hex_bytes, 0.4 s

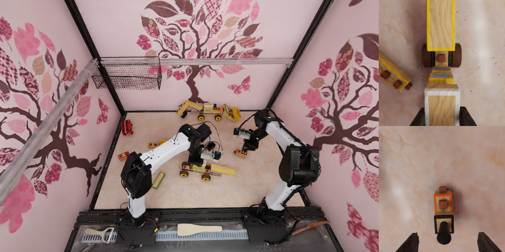R 329 772 487, -25 96 12, 36 -2 93, 58. L 54 732 358, 25 97 -4, -19 0 -98, 31. Camera 887, 0 77 63, 100 0 0

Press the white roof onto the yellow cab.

8038047FF80280D7F95C3800800800800800800D11
